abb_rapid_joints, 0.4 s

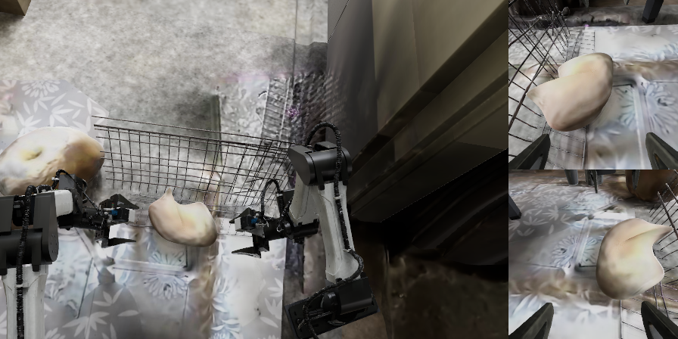R joints -4 162 44 42 -61 -70, 254 -170 147, 18 87 -47, 97 -23 -6, 83. L joints -10 170 102 -32 58 106, 368 89 140, -24 -82 -51, -95 31 -5, 89. Camera 50 28 1273, 31 -26 -91, -31 -94 16
T_ROB_R: MoveAbsJ [-4.3,162.0,43.7,41.9,-61.2,-70.4], vmax, fine, tool0;
T_ROB_R: g_MoveTo 83.5;
T_ROB_L: MoveAbsJ [-10.0,170.3,102.3,-32.2,58.4,105.5], vmax, fine, tool0;
T_ROB_L: g_MoveTo 89.1;

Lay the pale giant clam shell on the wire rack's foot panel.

Stop;
